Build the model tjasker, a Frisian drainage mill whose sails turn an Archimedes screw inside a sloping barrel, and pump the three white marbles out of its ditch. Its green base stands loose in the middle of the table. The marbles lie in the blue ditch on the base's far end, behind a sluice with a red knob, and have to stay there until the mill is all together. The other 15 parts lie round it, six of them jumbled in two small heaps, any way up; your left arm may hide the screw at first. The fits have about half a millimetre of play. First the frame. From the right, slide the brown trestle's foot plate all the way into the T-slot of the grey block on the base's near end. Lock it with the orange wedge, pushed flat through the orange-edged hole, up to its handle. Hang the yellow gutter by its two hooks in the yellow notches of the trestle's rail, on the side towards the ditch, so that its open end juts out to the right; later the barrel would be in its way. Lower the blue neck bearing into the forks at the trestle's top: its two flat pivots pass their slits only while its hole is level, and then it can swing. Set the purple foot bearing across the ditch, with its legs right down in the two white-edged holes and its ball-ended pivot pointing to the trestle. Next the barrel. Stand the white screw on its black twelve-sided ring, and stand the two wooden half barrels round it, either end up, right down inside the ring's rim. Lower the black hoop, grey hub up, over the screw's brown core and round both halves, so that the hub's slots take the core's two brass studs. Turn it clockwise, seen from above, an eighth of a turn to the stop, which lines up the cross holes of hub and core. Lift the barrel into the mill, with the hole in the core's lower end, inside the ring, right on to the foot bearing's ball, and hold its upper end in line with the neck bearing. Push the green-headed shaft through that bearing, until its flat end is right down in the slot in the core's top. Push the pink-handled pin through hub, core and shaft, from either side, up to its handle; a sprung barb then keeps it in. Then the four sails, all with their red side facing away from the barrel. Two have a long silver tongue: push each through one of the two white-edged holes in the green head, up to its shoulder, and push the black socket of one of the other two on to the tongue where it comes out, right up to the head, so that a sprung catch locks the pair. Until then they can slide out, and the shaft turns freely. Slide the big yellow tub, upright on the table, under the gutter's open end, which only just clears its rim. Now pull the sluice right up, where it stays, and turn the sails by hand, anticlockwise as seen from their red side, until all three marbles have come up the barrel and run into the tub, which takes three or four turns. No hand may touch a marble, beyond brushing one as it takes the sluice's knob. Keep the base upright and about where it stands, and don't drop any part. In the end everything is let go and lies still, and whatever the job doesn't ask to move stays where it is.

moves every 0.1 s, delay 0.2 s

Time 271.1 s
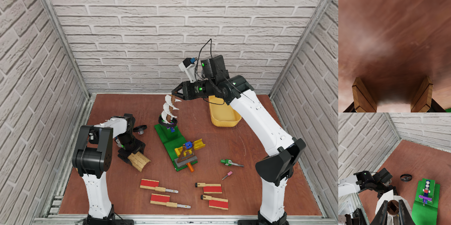C551 R508637386425555536563545563018 L464725358522596485562498578071

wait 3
R501501499500496501490 L500494501
R501502498501492503490 L499488501
R500504495502485505490 L493477498501502499490
R499506492503480507490 L487467496501503498490
R495509493505479506490 L476462489503507495490
